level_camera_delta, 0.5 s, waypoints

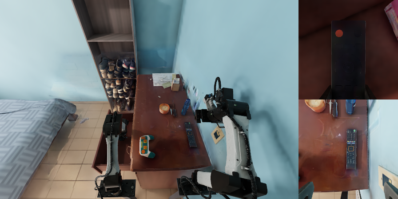R 310 534 373, -1 89 45, 100 2 -1, 94. L -284 1013 494, -39 91 16, 38 0 93, 39. Camera 839, 0 72 70, 100 0 0

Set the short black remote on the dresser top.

R500500500 L541365517493548497489
